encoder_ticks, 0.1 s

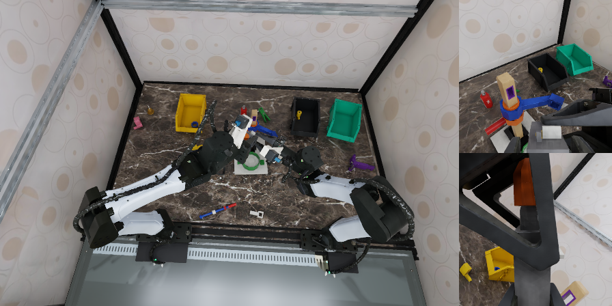R joints 36 84 27 67 -27 -37, 283 -15 260, 47 87 16, 61 -45 66, 24. L joints -55 67 54 -6 -15 -8, 267 10 298, 74 -59 -32, -61 -79 4, 43. Camera -156 48 978, 46 3 -89, 5 -100 0
2456,3001,2358,2806,1746,1621,24,1417,2814,2660,1981,1880,1962,43

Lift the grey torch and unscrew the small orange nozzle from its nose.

2456,3001,2358,2806,1746,1621,0,1395,2749,2642,1905,1849,1961,43
